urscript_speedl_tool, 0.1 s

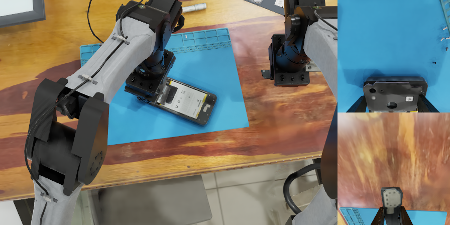R 220 774 377, 0 99 16, 1 16 -99, 20. L -52 816 366, -1 100 -2, 40 3 92, 65. Camera 838, -2 94 35, 100 2 0

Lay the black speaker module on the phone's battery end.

speedl(in_tool([0.000, 0.000, 0.000, 0.00, 0.00, 0.00]), a=5) # right
rq_move(232) # right
speedl(in_tool([0.000, 0.000, 0.000, 0.00, 0.00, 0.00]), a=5) # left
rq_move(104) # left
